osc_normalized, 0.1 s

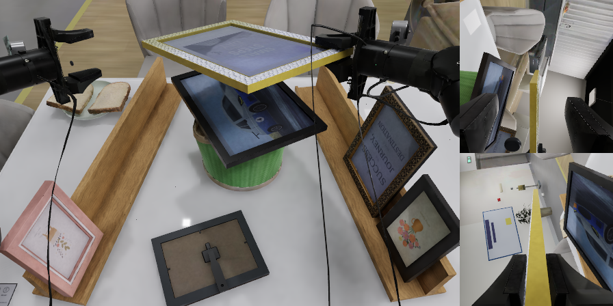R 563 -163 362, 70 68 -22, -25 -5 -97, 14. L 592 280 337, 74 -63 -22, 26 -3 97, 59. Camera 3 6 706, 67 1 -75, 0 -100 -1

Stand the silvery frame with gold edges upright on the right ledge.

[-0.016, -0.003, -0.003, 0.013, 0.002, 0.029, 1.00, 0.001, -0.011, -0.006, 0.000, 0.000, 0.000, -0.44]
